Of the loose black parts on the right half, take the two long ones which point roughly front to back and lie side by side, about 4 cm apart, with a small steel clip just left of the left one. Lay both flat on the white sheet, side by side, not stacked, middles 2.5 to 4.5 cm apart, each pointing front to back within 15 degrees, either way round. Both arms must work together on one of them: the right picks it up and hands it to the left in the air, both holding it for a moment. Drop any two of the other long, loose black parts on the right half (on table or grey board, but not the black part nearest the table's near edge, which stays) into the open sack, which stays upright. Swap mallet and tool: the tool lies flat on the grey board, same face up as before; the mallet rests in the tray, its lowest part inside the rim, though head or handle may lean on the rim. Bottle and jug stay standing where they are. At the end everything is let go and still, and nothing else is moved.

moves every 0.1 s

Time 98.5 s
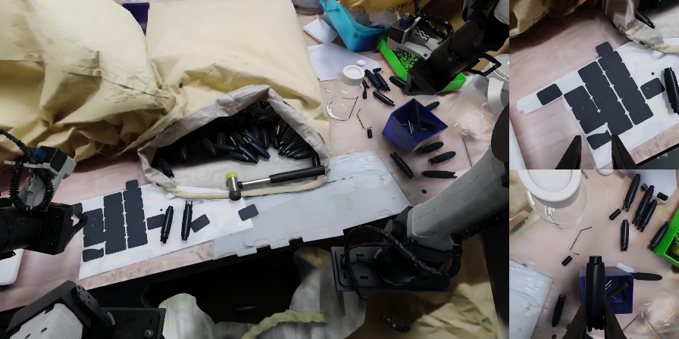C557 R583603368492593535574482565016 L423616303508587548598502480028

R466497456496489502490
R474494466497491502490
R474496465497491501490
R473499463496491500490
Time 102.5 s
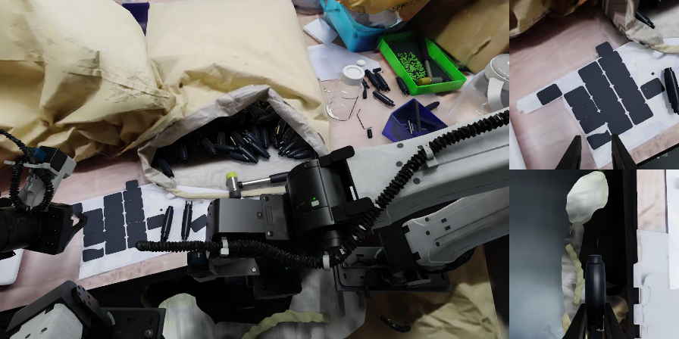C557 R501622279476597494484502599016 L423616303508587548598502480028

R496516497
R499517499500500501490
R500515499
R498511498
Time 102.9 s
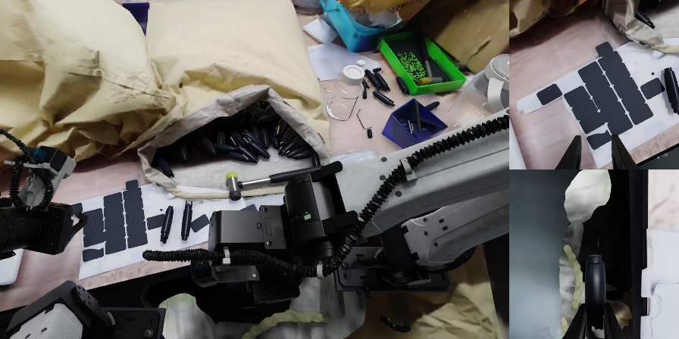C557 R501628279476597494484502599016 L423616303508587548598502480028

R498508498
R498508498500499501490
R499507498
R499504501502501500490
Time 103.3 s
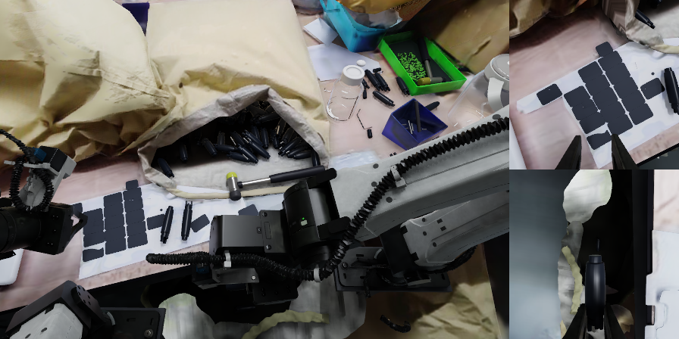C557 R501631279476597494484503599016 L423616303508587548598502480028

R499502505503503501490
R499500505503503501490
R500500505503503500490
R501499505503503500490
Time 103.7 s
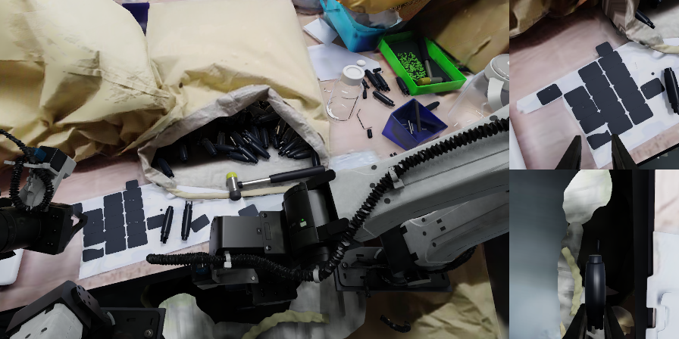C557 R501631279475597493484503599016 L423616303508587548598502480028

R501499505503503500490
R501499505503503500490
R501499505503503500490
R501499505503503500490
R501499504503503500490
R501499503502502500490
R501499502
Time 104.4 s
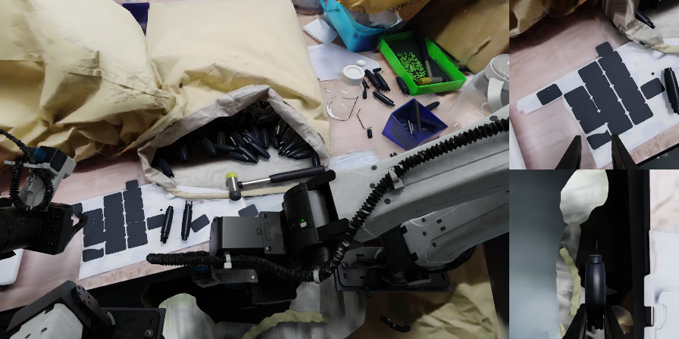C557 R501631280475597495486501599016 L423616303508587548598502480028

R501499502
hold
hold
hold
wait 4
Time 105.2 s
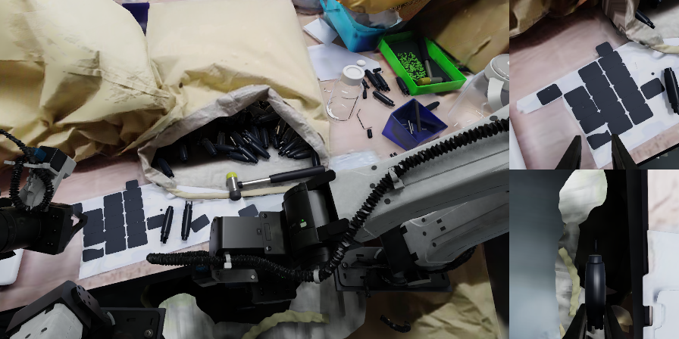C557 R501631280475597496486501599016 L423616303508587548598502480028

hold
hold
R501499500500500500525
R501499500500500500525
